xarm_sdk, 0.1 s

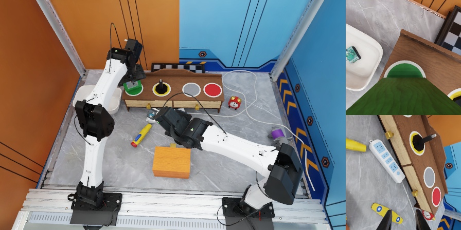R 288 -7 220, 75 15 -65, 64 -39 66, 31. L 517 212 186, 40 19 -90, 43 -90 0, 85. Camera -134 -26 905, 54 4 -84, 4 -100 -2
right.set_servo_cartesian([287.8, -6.6, 219.7, 134.4, -22.8, 80.5])
right.set_gripper_position(278)
left.set_servo_cartesian([516.6, 212.0, 185.7, 179.9, -26.2, 25.4])
left.set_gripper_position(768)

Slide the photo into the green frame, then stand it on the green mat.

right.set_servo_cartesian([287.8, -6.6, 219.8, 134.4, -22.8, 80.5])
right.set_gripper_position(267)
left.set_servo_cartesian([517.4, 217.4, 188.4, 180.3, -26.9, 26.1])
left.set_gripper_position(390)
